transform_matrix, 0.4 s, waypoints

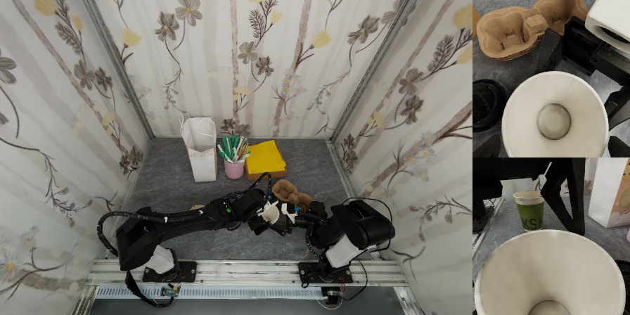R 193 -98 94, 20 97 -13, 98 -20 -1, 82. L 186 -62 133, 29 -62 -73, -90 -43 0, 93. Camera -128 56 883, 63 -1 -78, 0 -100 1
right matrix: 0.038 0.980 0.195 0.193 0.123 -0.199 0.972 -0.098 0.992 -0.013 -0.128 0.094; gripper: 0.082
left matrix: 0.309 -0.905 0.293 0.186 -0.658 -0.426 -0.622 -0.062 0.687 -0.001 -0.727 0.133; gripper: 0.093

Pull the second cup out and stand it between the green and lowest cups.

right matrix: 0.038 0.980 0.195 0.193 0.123 -0.198 0.972 -0.098 0.992 -0.013 -0.128 0.094; gripper: 0.079
left matrix: 0.305 -0.903 0.303 0.197 -0.648 -0.430 -0.629 -0.085 0.698 -0.004 -0.716 0.132
